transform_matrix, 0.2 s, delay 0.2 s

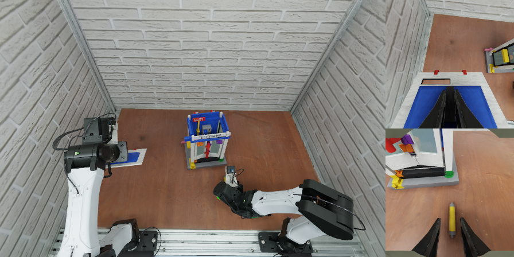R 237 -93 45, 77 6 -64, 6 -100 -1, 34. L 247 339 292, 55 8 -83, 13 -99 0, 14. Camera -121 68 897, 62 0 -78, 1 -100 1
right matrix: 0.639 0.059 0.767 0.237 0.027 -0.998 0.055 -0.093 0.769 -0.015 -0.639 0.045; gripper: 0.034
left matrix: 0.823 0.134 0.552 0.247 0.111 -0.991 0.075 0.339 0.558 -0.001 -0.830 0.292; gripper: 0.014

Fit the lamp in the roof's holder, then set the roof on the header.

right matrix: 0.633 0.059 0.772 0.250 0.007 -0.997 0.071 -0.088 0.774 -0.040 -0.631 0.024; gripper: 0.035
left gripper: 0.000
